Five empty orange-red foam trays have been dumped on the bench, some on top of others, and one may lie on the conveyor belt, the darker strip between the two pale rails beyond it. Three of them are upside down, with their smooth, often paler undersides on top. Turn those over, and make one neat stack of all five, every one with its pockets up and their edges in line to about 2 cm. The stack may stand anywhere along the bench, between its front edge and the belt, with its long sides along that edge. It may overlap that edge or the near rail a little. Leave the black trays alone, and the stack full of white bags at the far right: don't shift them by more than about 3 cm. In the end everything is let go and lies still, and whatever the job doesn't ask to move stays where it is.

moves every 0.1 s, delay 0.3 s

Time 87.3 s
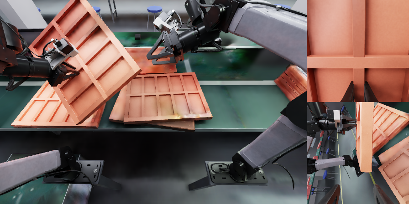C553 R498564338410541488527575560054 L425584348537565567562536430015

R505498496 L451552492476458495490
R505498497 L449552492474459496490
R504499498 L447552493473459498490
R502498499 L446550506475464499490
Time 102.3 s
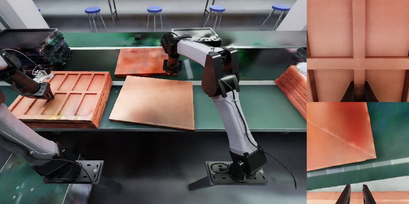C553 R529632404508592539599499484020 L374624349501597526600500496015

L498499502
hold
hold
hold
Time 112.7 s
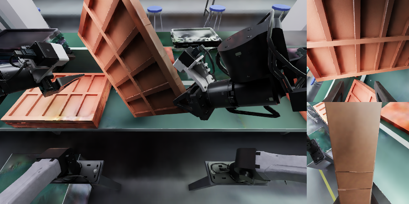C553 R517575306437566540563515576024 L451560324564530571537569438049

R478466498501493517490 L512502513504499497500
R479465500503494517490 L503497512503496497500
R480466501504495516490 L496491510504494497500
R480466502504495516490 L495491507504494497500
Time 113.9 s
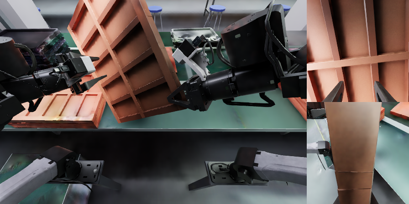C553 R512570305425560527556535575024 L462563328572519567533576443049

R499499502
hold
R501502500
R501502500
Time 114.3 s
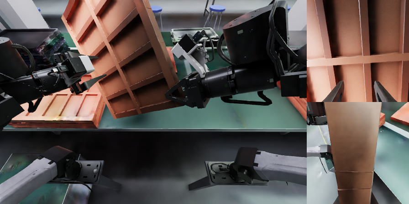C553 R510568306423557529554535576024 L463562328572517567534576444049

R501502500
R501502500
R501502500
R501502500
R501502500
R501502499
R501502499
R501502499
R501502499
R501502499 L505507506499500499500
R501502499 L510513512497499498500
R501502499 L513516517497499497500
R501502499 L512513519497497496500
R501502499 L508505517499496495500
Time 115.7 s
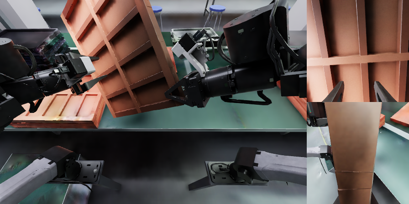C553 R510568306423556529554535577024 L464564328573518566533575443049

R501502499 L506498513501497495500
L504494509502497496500
R501502499 L503494507502498497500
L501495505502499497500
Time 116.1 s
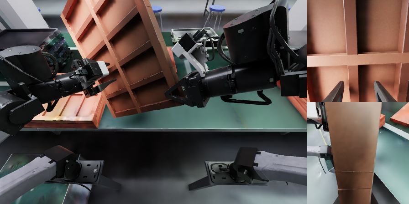C553 R510568306423556529554535577024 L468571333572521566535571439049

R501502499 L500495504502499498500
R500502499 L500495503
R500502499 L500496503
R500502499 L500496503
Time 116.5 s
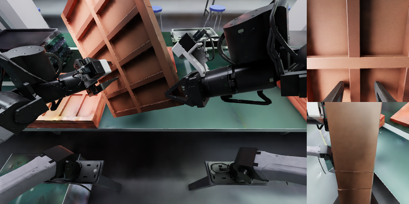C553 R510568306423556529554535576024 L469571334572519567537571440049

R500502499 L500497502
R500502499 L499497502500499499476
R500501499 L499498501500499499476
L499499501500500500488
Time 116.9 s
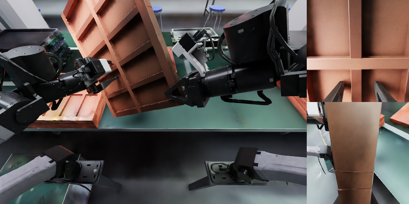C553 R510568307423556530555535576024 L469570334572518567537571441049

hold
hold
hold
L500499499500500500474
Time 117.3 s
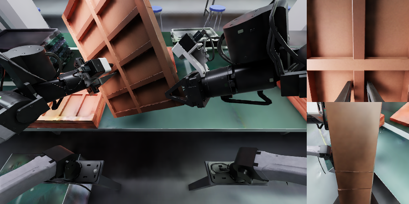C553 R511568306423557529555535576024 L469570335572518567538571441026

L500499500500500500474
L500499500500500500486
L500499500500500500486
L500499500500500500486
hold
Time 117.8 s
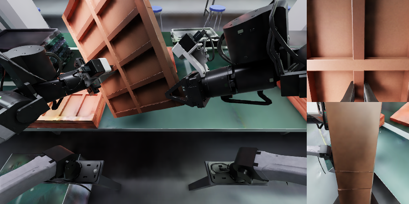C553 R511568306423557529555535576024 L469570335572518567538571441015

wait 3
R500500499500500500527
R500500499500500500527
R500501500500500500521
R502503501 L499495499
R503504500 L499492498503500499490
R502504500 L499491498504500499490
R522506483493498493505 L499491498504500499490
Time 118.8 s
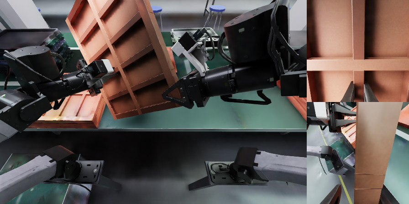C553 R510567306422555529553535577049 L469573335572521566537569438015

R542508466488494488505 L500492499503500499490
R557484476495499491500 L500494500
R562460493504506496500 L500495500
R549475528505515494460 L489503502495495499490
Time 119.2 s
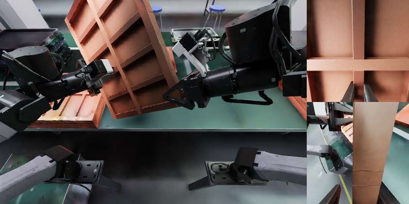C553 R512568305423557527553535577053 L469572335572520567537570439015

R532505553500520488460 L477510504488489499490
R517538566491520484466 L463517507479482499490
R509552574487519482485 L456524508472478498490
R509551576489518484500 L452530508469475497490
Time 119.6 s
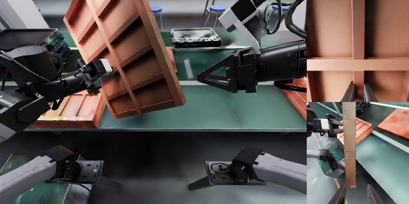C553 R529553308426553542563530572025 L467572335570521568539569439015

R510545576492517487500 L452535508466474497490
R511539577495516490500 L451539507465474496490
R511537580495514492500 L450540508465473495490
R511534583497513493500 L448544505465472495490
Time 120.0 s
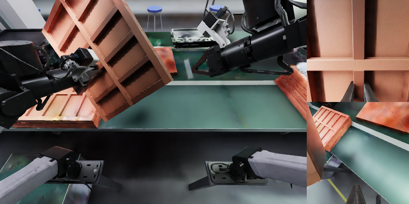C553 R531568330444570544578528555000 L453573339553532579555557439015

R512530585499513495500 L448545502466472494490
R513530584501513495500 L448545499466471494490
R515533584501513495500 L447542497467471494490
R516536583502514495500 L447541496466471494490
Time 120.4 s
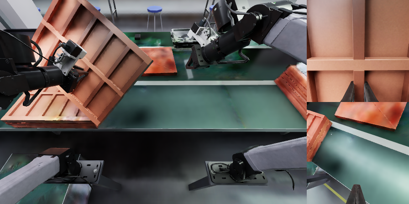C553 R533581354455578544587527542000 L436581344530554579575538445015

R518539583502515495500 L447541494465471494490
R518541581503516495500 L448539495465472493490
R517541581504517496500 L448538495465472492490
R517541581506518497500 L449537503470475493490
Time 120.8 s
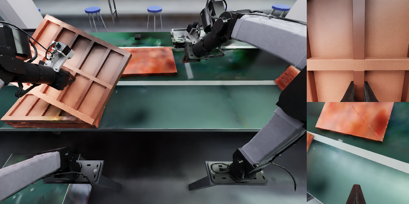C553 R536593379462579548592524532000 L417591347510574567591521464015

R517541581507518498500 L452537508475478493490
R518541582509518499500 L469542502481485494490
R519541582510518501500 L484545495484491494490
R520544576510517502500 L501547482485495493490
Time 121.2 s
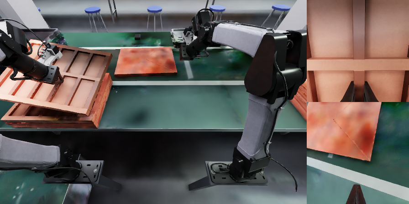C553 R538605403470578555595521522000 L398599353497589546599510487015

R520547570510516502500 L508550476484497492490
R518552551505514501500 L509543475485498493490
R516555534501511500500 L507533480488498494490
R513542517499509500500 L505522485491498495490
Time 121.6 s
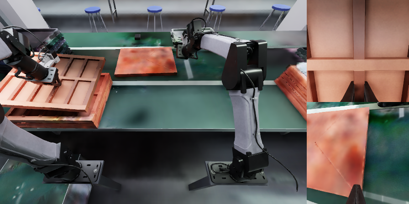C553 R540617427476571566597521513000 L391608355496593537600506496015

R511526510499507499500 L505519486491499496490
R511514507500507499500 L506520485491499495490
R511512507500506499500 L506520484491499495490
R511513505499506499500 L506519485491499496490
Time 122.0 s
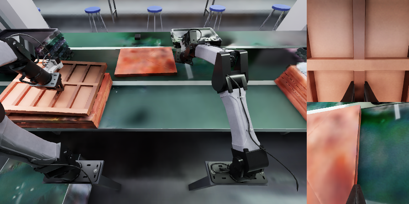C553 R542630436479569569597522508000 L392612353497594533600504496015

R511514504498506499500 L505513488493499496490
R510515503498505499500 L504507491495499497490
R508514501498504499500 L504503493497500498490
R505511500 L503501495
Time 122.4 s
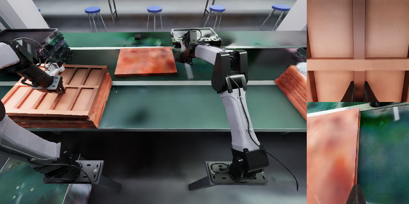C553 R542629437480568571597522507000 L392616351499596529600502496015

R501505499 L502501496
L502500498
hold
hold
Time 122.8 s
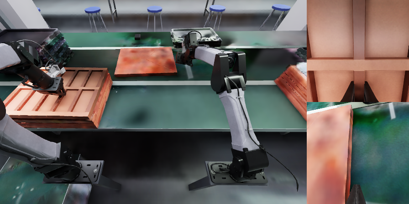C553 R545632438484569570598521502000 L393617349500597526600501497015

R498501499
hold
R499501499
R498501499
R499501499
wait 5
L499501502
L498504503500499500490
L498507503
L498509503
L498510504
L496509506
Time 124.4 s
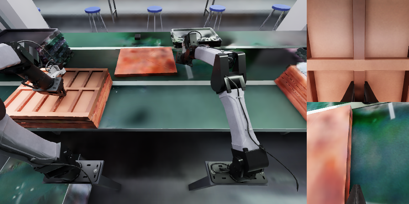C553 R545632438484569571598521502000 L393617349501597525600500497015

L496506507
L497505506
L497505506
L497505506
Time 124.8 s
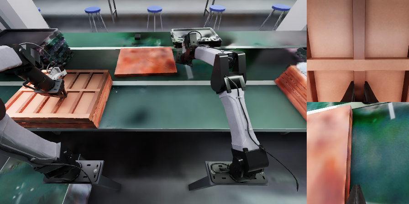C553 R545633438484569571598521502000 L393619348501597524600499497015

L497504506
L497504505
L498502503
L499502501
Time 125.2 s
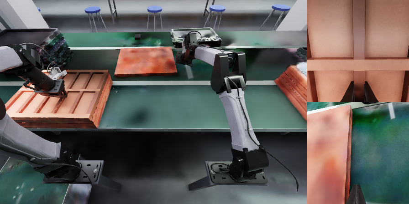C553 R545633438484569571598521502000 L393620349501597525600500497015

L499501500499500500526
L499501500499500500526
L500500499499500500520
hold
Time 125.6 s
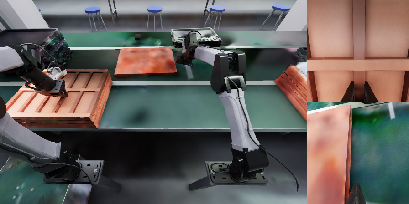C553 R545633438484569571598521502000 L393620350501597526600500497017

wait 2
L502482494497499499500
L506465490495499497500
L509454521503499497500
L513455549511499498500
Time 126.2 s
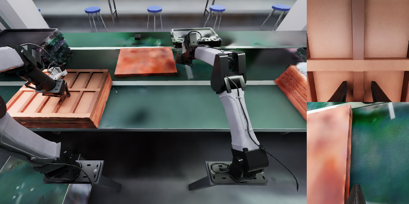C553 R545633438484569571598521502000 L393620350501597526600499497039

L523477565511500497460
L532494570509501496460
L535499575509500497485
L533496579512499499500
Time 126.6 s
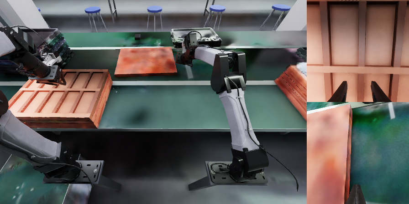C553 R545633438484569571598521502000 L393607360500594533600501499027

L534492584515499499500
L534493585517498498500
L534501584516497495500
L534510582515496493500
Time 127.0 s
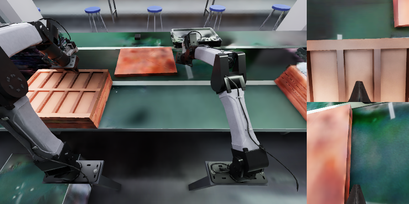C553 R545633438484569571598521502000 L403609380504593537600498495000

L534518579514494490500
L534523578514493489500
L534524573515493488500
L534524570515493488500
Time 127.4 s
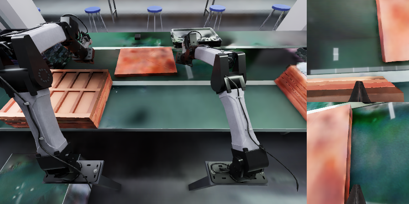C553 R545633438484569571598521502000 L415613409507587549600494496000

L530527549511495490500
L525529533507497492500
L517516517505499495500
L511501513505500496500
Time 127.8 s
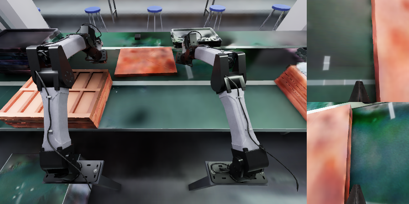C553 R545633438484569571598521502000 L424627429510581557599486502000

L508491511506501497500
L507489510506501498500
L507490510505502498500
L507491509505502498500
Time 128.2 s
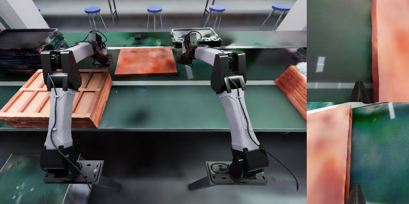C553 R545633438484569571598521502000 L428635433512581558598482505000

L507492507504502498500
L506497504502501499500
L504499502
L503499501
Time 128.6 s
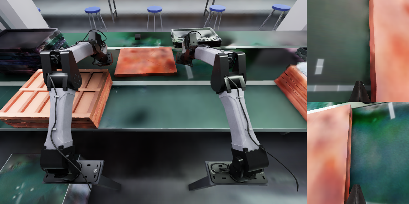C553 R545633438484569571598521502000 L428633435513579561598481504000

hold
L499503499
L498504499
L499503499
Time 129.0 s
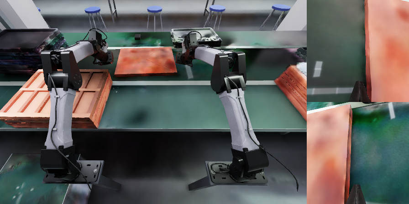C553 R545633438484569571598521502000 L430632436514577562598480503000

L499502499
L499501499
L499500499
hold
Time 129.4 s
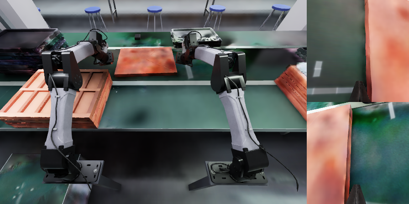C553 R545633438484569571598521502000 L430633436514577562598480503000

L499500498
L499501498
L499501498
L499501498
L499501498
L499501498
L499501498
R498510500 L499512498
R497521499 L500522498
R497525500 L501526499
R497521504 L502521503
R495512508504500501500 L505512507504500500500
R493509508504500501500 L506511506504500500500
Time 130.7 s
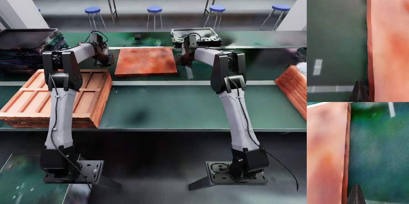C553 R545635437484570569598521502000 L430636435514579560598480504000

R492508506503500501500 L508510505
R491507505 L508508504
R490506504 L507505505
R489505504 L506505504
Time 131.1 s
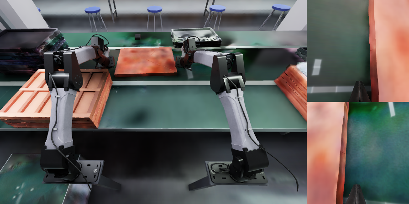C553 R545640437484571569598521502000 L430640434514579560598479504000

R489503504 L505506504
R489503505 L505506503
R483502504503499501500 L511505503502501500500
R478500504503497502500 L517504503502503499500
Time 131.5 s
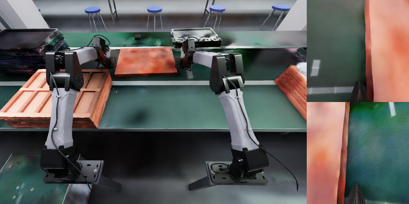C553 R544641437484571569598521502000 L433640434515578561598479503000

R471496503504495504500 L523502503502505498500
R465492503505493505500 L528500502502506497500
R460491502505492506500 L534498502502508495500
R453489501505490507500 L540497501503510494500
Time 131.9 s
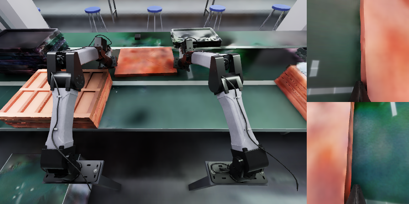C553 R542641436483571568598520503000 L435640435516578561598478502000

R454489501505490507500 L540497501503510494500
R454488501505490507500 L540497501503509494500
R454489501505490507500 L539497501503509494500
R455489501505490507500 L539497501503509494500
R454489501505490507500 L539497501503510494500
R454489501505490507500 L539497501503510494500
R456488500505491507500 L540497501503510494500
R456489500505491507500 L540497501503510494500
R456489500505491507500 L540497501502510494500
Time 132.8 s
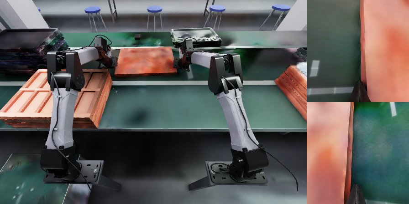C553 R542641436483571568598520503000 L435640435515578561598479502000

R457485500505491507500 L540493501502510494500
R457481500505491507500 L540489501503510494500
R459479499505491507500 L542487500502510494500
R461478499504491507500 L545485499502510494500
R467478497504491507500 L550485498502511493500
R473478496504491507500 L555487496502511493500
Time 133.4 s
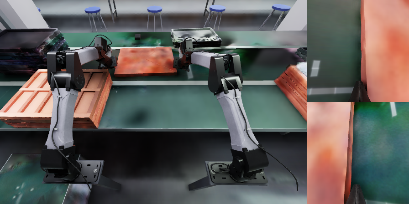C553 R541641436483571569598520503000 L434640435515578561598479503000

R481479493503491507500 L564487493502511493500
R489480489502491507500 L571487490502511493500
R500480485500492506500 L581487486503512492500
R509480482499492505500 L589485482503514491500
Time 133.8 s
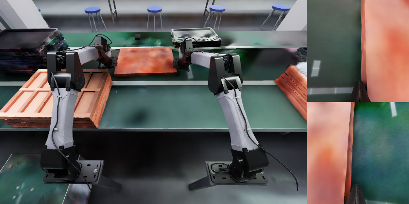C553 R541641436483571569598520504000 L434639435513578561598480504000

R517480479499493505500 L596485476502515490500
R521479477500494505500 L599485471501515490500
R521479473500494504500 L597486465501515490500
R519479470500493504500 L594486461501515490500
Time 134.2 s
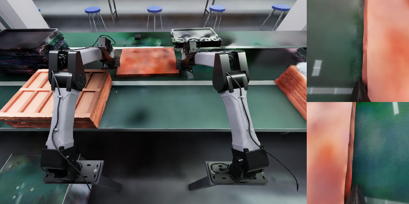C553 R545642433481572567597522504000 L438639434510577563598482506000

R516480465500493504500 L589484457501514489500
R515480461500493505500 L586485453501514489500
R513481455500493505500 L581485447501514489500
R513481451500493504500 L578485441500514489500
